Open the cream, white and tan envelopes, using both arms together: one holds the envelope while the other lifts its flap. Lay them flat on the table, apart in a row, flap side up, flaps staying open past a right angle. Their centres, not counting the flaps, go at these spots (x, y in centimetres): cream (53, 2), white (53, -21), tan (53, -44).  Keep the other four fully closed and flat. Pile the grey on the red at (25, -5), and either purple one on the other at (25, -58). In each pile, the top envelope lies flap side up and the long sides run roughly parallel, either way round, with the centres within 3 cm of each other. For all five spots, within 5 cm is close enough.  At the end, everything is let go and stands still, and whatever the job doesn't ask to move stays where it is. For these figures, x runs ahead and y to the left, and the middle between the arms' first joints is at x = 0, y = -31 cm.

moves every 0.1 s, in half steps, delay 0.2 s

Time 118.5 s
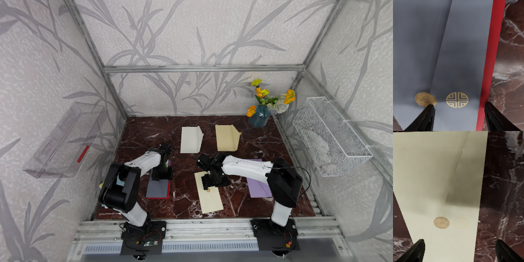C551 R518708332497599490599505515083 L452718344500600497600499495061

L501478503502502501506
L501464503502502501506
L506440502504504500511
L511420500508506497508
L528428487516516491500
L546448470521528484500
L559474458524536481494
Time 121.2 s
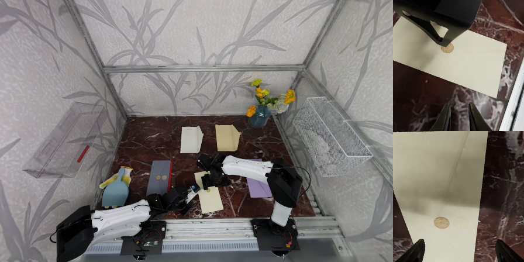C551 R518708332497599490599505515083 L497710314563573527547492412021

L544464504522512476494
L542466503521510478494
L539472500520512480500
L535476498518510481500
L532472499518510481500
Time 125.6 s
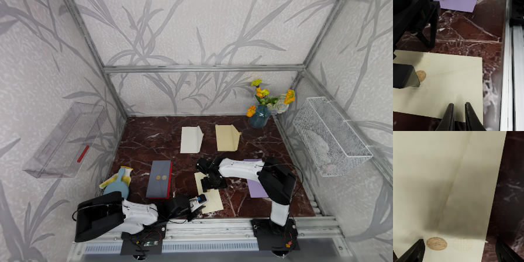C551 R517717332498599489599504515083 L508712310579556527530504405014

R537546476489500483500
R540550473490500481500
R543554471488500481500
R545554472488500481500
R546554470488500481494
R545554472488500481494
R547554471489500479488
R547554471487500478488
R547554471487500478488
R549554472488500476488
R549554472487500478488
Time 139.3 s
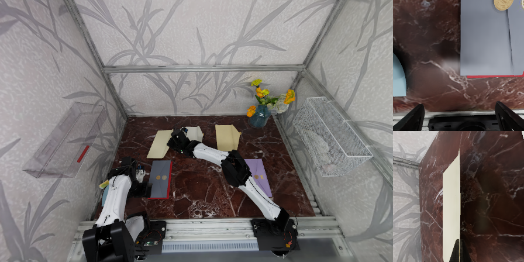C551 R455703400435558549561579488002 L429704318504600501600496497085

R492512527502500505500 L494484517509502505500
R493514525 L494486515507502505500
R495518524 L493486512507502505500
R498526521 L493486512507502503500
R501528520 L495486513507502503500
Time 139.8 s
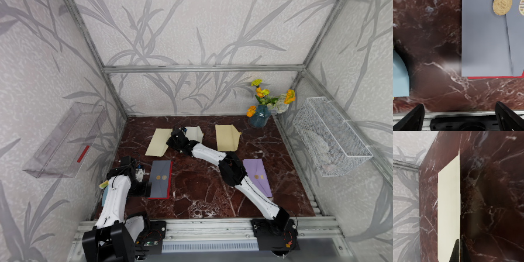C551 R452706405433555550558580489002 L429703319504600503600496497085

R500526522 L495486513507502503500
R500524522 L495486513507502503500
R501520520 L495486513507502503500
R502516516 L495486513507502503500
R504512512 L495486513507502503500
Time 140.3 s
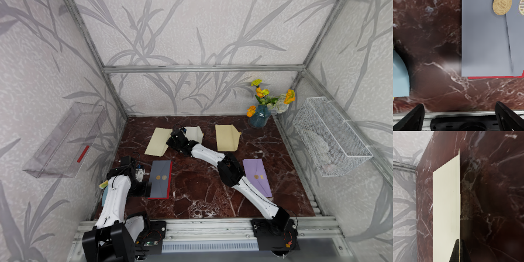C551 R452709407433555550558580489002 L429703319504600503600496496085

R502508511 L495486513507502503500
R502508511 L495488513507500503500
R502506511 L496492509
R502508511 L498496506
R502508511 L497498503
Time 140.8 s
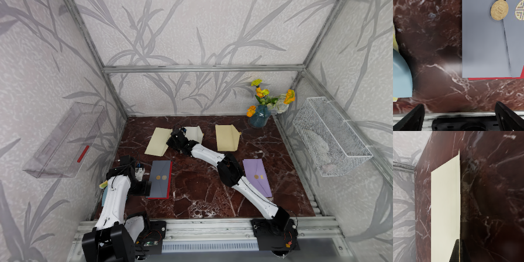C551 R452710407433556550559580489002 L429702320503600505600497496085

R502508511 L497498503
R502508511 L497498503
R502508511 L499498504
R502508511 L499498504
R503508510 L499498504
R502506507
R502506505
R500506504
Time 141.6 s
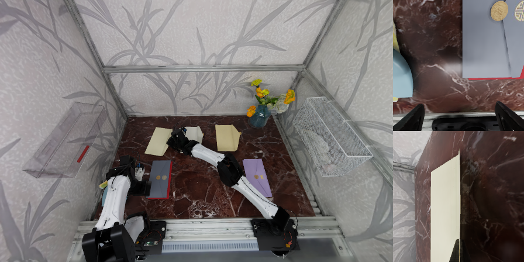C551 R452710408433555549558580489002 L429701320503600506600497496085

R500506504
R501504503
R501506503
R501506503
R501506503
R501506503
R501506503
R501506503
R501506503
R501506503
R501510503
R501516503
R495478507506500507518
R489440511510500512518
R496430505508500512525
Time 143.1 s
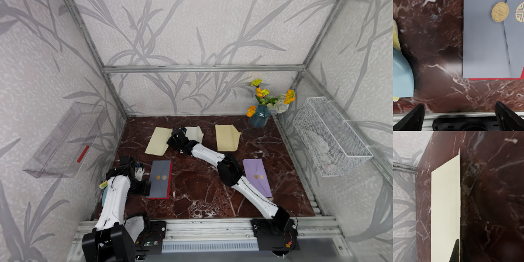C551 R452710408432555550558581489004 L428701320503600506600498496085

R503424499507500511513
R516410485504500506511
R526384476502500505500
R530362471502500505511
R531354469502500505508
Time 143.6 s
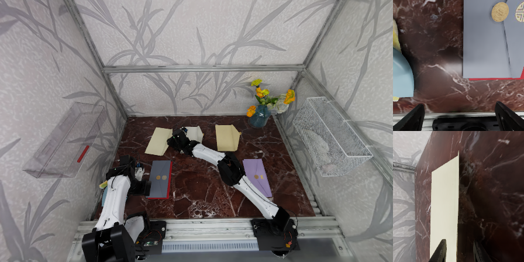C551 R454710407433556549559580489034 L428701320503600506600498496085

R524368477502500505522
R520392482499500502519
R514418486498500499528
R511428487498500499518
R508432490499500502510
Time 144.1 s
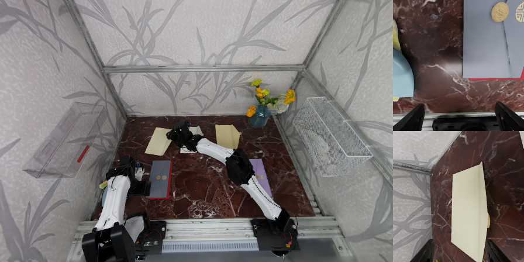C551 R458692403433555549558581489066 L428701320503600506600498496085

R505432493
R504436495504500506500
R501436496504500506500
R501436496505500508500
R501436496505500508500
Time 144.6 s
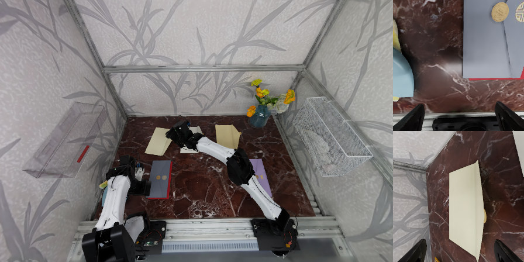C551 R459691403434558548560579487080 L428701320503600506600498496085

R501436498505500508500
R501436498505500508500
R501436498505500508500
R501436498505500508500
R501436498505500508500
R501440498506500507500
R501450498504502506500
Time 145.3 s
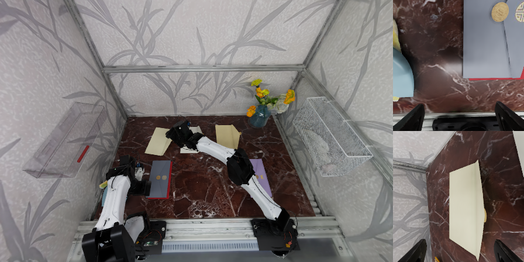C551 R459690402434558547560579487080 L428701320503600506600498496085

R501474498
hold
R501506498
R501506498
R500506500
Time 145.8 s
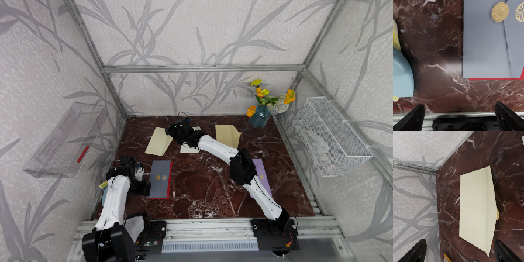C551 R459682402432555549558581489080 L428701320503600506600498496085

R500506500
R500504500
R500504500
R500504500
R500504500
R500504500
R500504500
R500504500
R500504500
R500504500
R500504500
R500504500
R500504500
R500504500
R500504500
R500504500
R500504500
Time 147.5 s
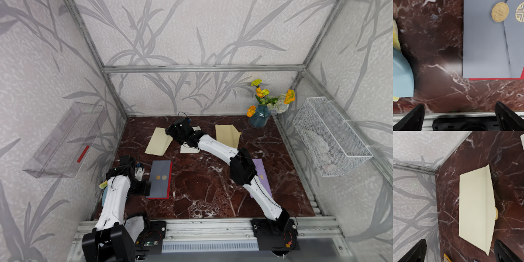C551 R459682402432555549558581489080 L428701320503600506600498496085

done
